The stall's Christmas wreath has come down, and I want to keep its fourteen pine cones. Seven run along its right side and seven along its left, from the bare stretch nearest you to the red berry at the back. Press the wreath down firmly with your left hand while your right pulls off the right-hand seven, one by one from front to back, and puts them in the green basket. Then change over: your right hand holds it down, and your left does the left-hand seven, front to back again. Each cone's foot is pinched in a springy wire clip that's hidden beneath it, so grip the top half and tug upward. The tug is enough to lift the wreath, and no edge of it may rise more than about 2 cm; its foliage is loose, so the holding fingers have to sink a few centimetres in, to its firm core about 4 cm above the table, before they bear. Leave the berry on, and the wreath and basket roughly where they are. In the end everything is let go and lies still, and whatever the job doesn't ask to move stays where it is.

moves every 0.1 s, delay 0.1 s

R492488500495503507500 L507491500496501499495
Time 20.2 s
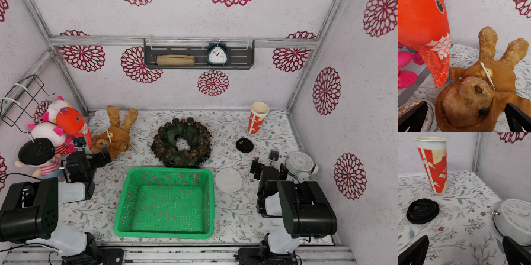C550 R580693377533527590594496466095 L392687386479531593597492525094

R484475499489505513500 L514481500492502497495
R473460500484509521493 L527465501485503495484
R469464496476513527493 L539454503480504493487
R464492488464515530492 L551466499472504491479
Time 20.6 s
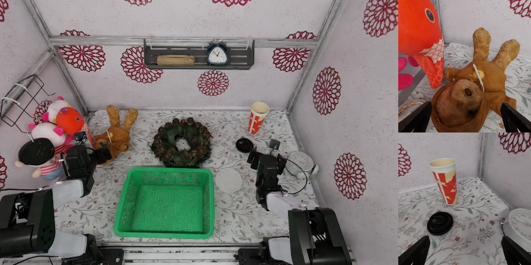C550 R573676381530530591594509466090 L398678388483536592597491522080

R461511481457516531495 L556489492464504490486
R453514479456518532493 L561515486458503491480
R449512479459519532495 L561527484457502492487
R447518478460519531493 L562532484459501493481
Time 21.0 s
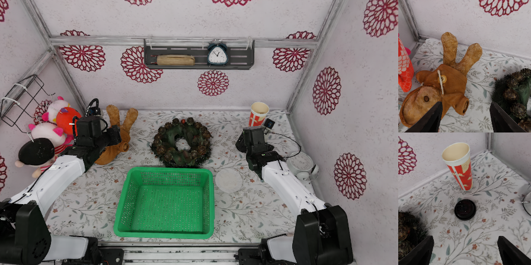C550 R556668385522562575585526454081 L419664392496557582598487514054

R446521476461518531495 L560528484461500494487
R443518479463518531493 L559523485464500494481
R440513481465517531495 L560519487466500494487
R438512483467516531493 L556520485468500493483
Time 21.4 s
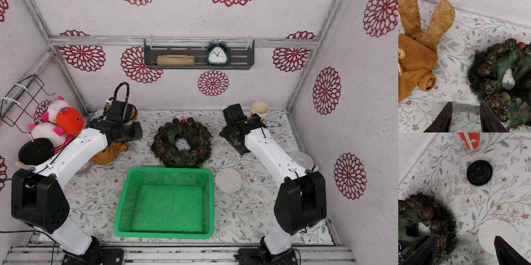C550 R537670386506587549568532434073 L442670392505581558598485513029

R436512483467516531500 L553520484470501494490
R435515484466515531493 L548521483471501494487
R434515485467515531500 L547520484472501495492
R440515485469513528495 L541520484474501495489
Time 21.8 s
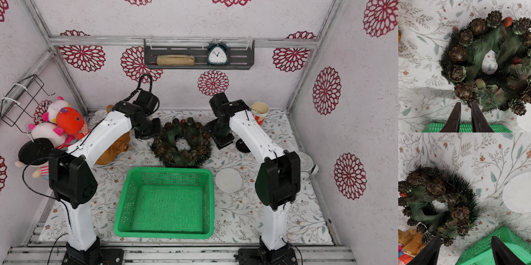C550 R517673387481595525548531418065 L461674393513592536597481514009

R445514486471512526500 L536519482476501496494
R463507487479508517500 L519515480481501498500
R479503488486505510500 L507509481487500500500
R492499488491503504500 L499505483491499501500
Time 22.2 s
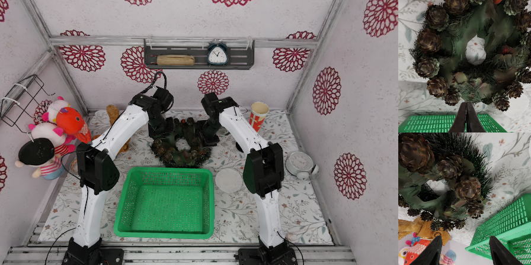C550 R502677387461592508533522408062 L472678393517596521597479514000

R497498490494502502500 L498502488494499501500
R498499492495501501500 L499502492495499501500
R499499493496501500500 L500501493496499500500
R499499494 L500501495
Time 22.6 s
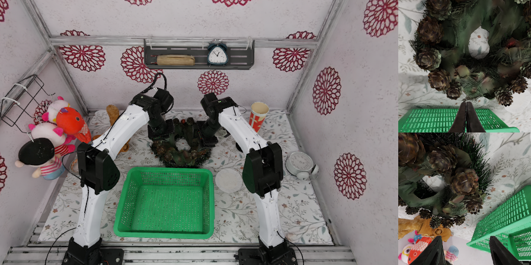C550 R501677386458591505530519407062 L472678390517597517597480516000

R500501496 L500504496
R500502497 L500504498
L500503499
L500503500
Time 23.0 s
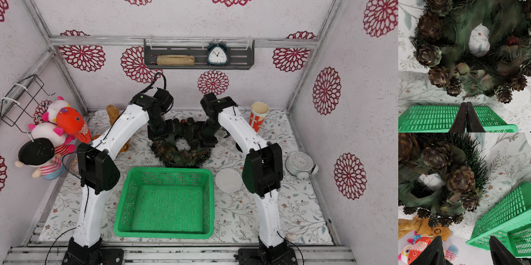C550 R500676384458591503530517406062 L472678389517597515597480517000

L500503500
L500502500
hold
hold
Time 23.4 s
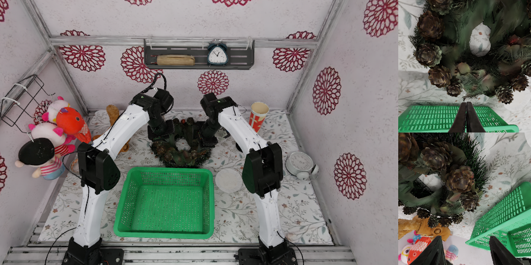C550 R500676384458591503530517406062 L472678389517598514597481517000

L509511500498501501500
L517522500497502502500
L524534500495502503500
L526538500494502504500
L519535503496500503500
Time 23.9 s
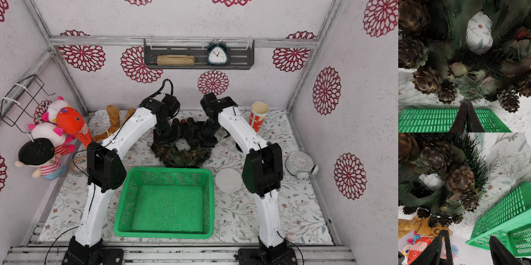C550 R500676384458591503530517406062 L477687388515599508598484515000

L511531503498499503500
L503523503
L501519504
L500519506
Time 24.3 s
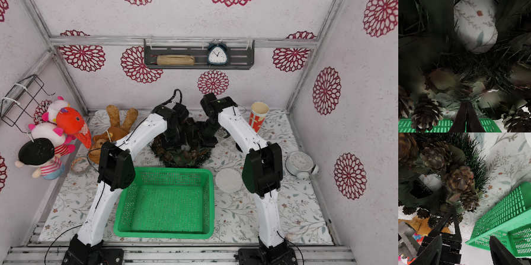C550 R500677384458591503530517406062 L481698387512599503598488515000

L500517506
L500514507503499499500
L500511507503499499500
L500508508504499499500
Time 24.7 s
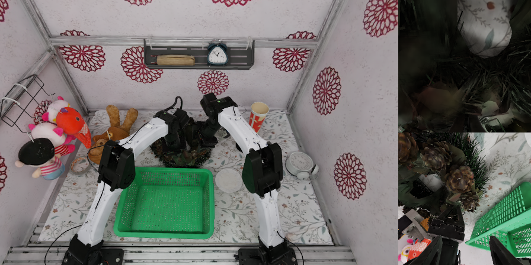C550 R500677384458591503530517406062 L481705386511599501598489516000

L500508507504500499500
L501511508503500499500
L500515508
L500526507501500501500
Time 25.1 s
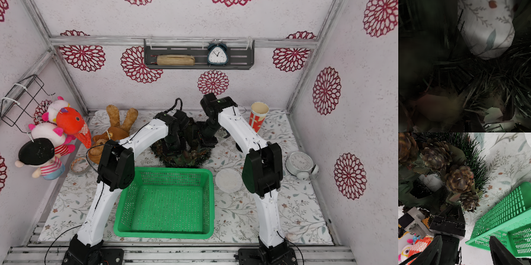C550 R500677384458591503530517406062 L481706386511599502598488516000

L500537507500500502500
L501537507
L500536508
L499536508
L499536508
L500536508
L500536508
L499536508
L499536508
R497512500500499500500 L499545504499500503500
R493524500 L499555500499500504500
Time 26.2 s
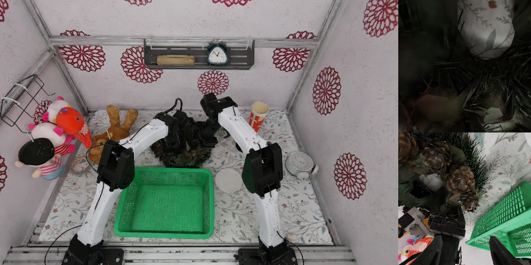C550 R501677384458591502530516406062 L481706386511599502598488516000

R493531501 L498561499498500504500
R492529505503499501500 L498567499497500505500
R494526509505499502500 L497569499496500506500
R495525511505500503500 L497571499495500507500
